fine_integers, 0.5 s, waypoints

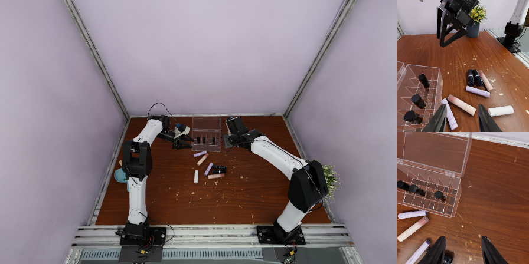R 420 -110 154, 61 13 -78, 21 -98 0, 45. L 395 92 158, -18 -93 -33, -98 18 1, 39. Camera -116 46 872, 64 1 -77, -1 -100 -2
42021,-10972,15373,-28805,-3022,-10114,4468,39512,9177,15757,12985,-15482,9022,3926

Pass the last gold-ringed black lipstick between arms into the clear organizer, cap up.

41880,-11147,15507,-28904,-2992,-10134,4486,39520,9183,15683,12928,-15544,9007,3964
